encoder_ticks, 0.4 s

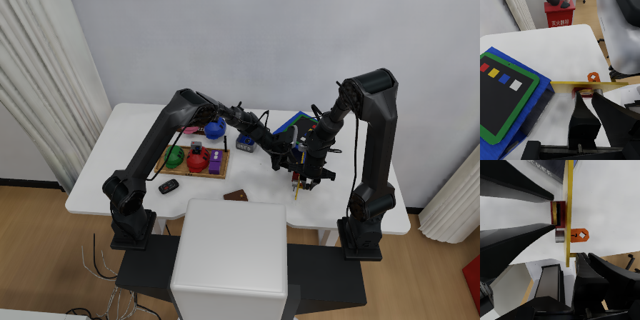R joints 27 108 -31 0 17 41, 201 -200 111, 1 1 -100, -21 -98 -1, 14. L joints -42 142 -90 -71 36 113, 283 -153 120, -11 -70 -71, -99 17 -1, 25. Camera -478 -11 983, 67 3 -74, 5 -100 0
2350,3272,1690,2043,2240,2510,14,1565,3668,1020,1239,2463,3336,25

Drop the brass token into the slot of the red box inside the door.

2350,3272,1690,2043,2240,2510,7,1561,3687,1016,1222,2457,3353,14
